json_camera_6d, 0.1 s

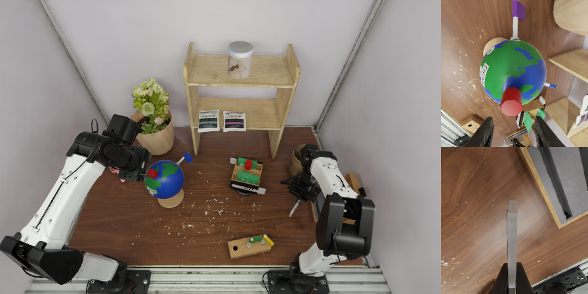R 308 210 857, 3 70 71, 77 44 -47, 6. L -247 76 731, 18 33 93, 17 -94 30, 47. Camera 883, 0 -64 -77
{"right": {"position": [0.308, 0.210, 0.857], "rotation": [0.642, -0.560, 0.524, 0.766, 0.443, -0.466], "gripper": 0.006}, "left": {"position": [-0.247, 0.076, 0.731], "rotation": [-0.968, -0.103, 0.228, 0.170, -0.939, 0.298], "gripper": 0.047}}

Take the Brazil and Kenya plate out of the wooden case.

{"right": {"position": [0.269, 0.223, 0.850], "rotation": [0.733, -0.499, 0.463, 0.678, 0.487, -0.550], "gripper": 0.000}, "left": {"position": [-0.247, 0.076, 0.731], "rotation": [-0.968, -0.103, 0.228, 0.171, -0.939, 0.299], "gripper": 0.048}}
